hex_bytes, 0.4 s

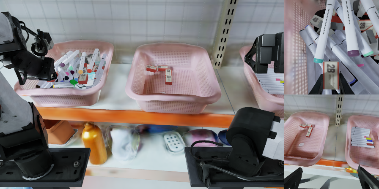R 258 191 352, -2 54 84, 100 1 2, 92. L -313 355 549, 7 77 63, 99 2 -14, 25. Camera 425, -1 62 78, 100 2 0

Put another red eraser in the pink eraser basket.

80080080080080080000091A83265787B84D78ED48
